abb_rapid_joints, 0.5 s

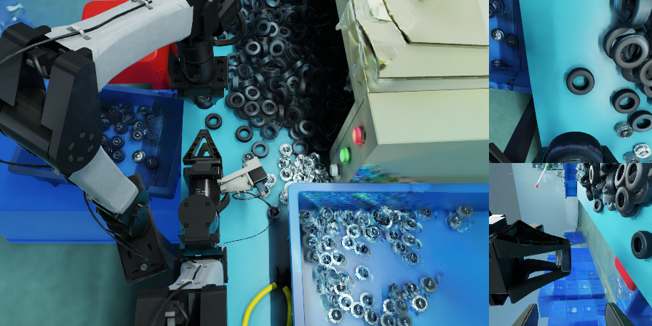R joints 71 132 60 70 1 90, 187 307 105, 35 94 -3, -2 -3 -100, 53. L joints 37 90 69 -69 0 -33, 216 393 115, 0 -1 -100, 94 -34 0, 37. Camera 142 -8 744, 14 36 -92, 93 -37 0
T_ROB_R: MoveAbsJ [71.4,131.5,59.5,70.1,1.4,90.2], vmax, fine, tool0;
T_ROB_R: g_MoveTo 52.6;
T_ROB_L: MoveAbsJ [37.0,90.5,68.6,-68.5,0.3,-32.9], vmax, fine, tool0;
T_ROB_L: g_MoveTo 37.5;

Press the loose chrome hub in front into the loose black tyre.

T_ROB_R: MoveAbsJ [71.4,135.9,70.7,63.4,1.4,90.4], vmax, fine, tool0;
T_ROB_R: g_MoveTo 52.0;
T_ROB_L: MoveAbsJ [37.0,90.5,68.7,-68.5,0.3,-32.9], vmax, fine, tool0;
T_ROB_L: g_MoveTo 26.4;
